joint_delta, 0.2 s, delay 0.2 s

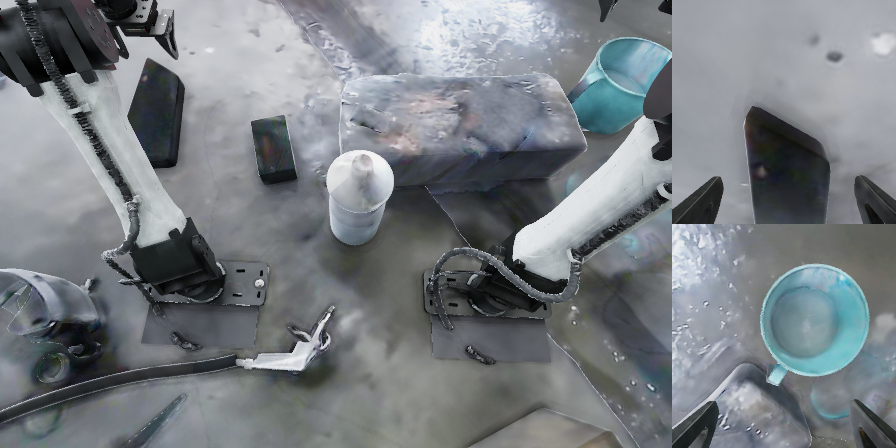R joints -22 106 106 -74 11 12, 362 -410 200, 18 -27 -94, -59 -80 12, 94. L joints 21 134 122 -78 0 20, 423 392 73, -1 1 -100, 2 -100 -1, 93. Camera -78 4 547, 33 3 -94, 4 -100 -1

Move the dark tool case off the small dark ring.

R500500500500500500501 L501499476519506500501
